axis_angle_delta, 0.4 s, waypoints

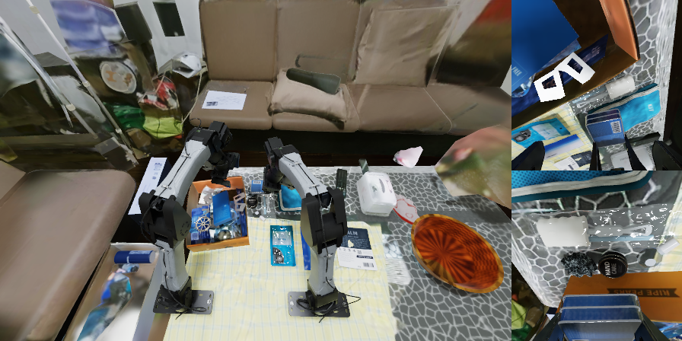R 401 -64 144, 17 25 -95, -99 8 -15, 55. L 401 77 217, 16 -27 -95, 93 -29 24, 88. Camera -89 -45 838, 64 4 -77, 2 -100 -3

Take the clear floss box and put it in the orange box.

right position: -0.2 -0.7 1.4; rotation: -0.21 -0.78 -0.59 2.4; gripper: 3.8
left position: 1.1 -3.5 -2.0; rotation: -0.46 0.36 0.81 11.3; gripper: 8.8
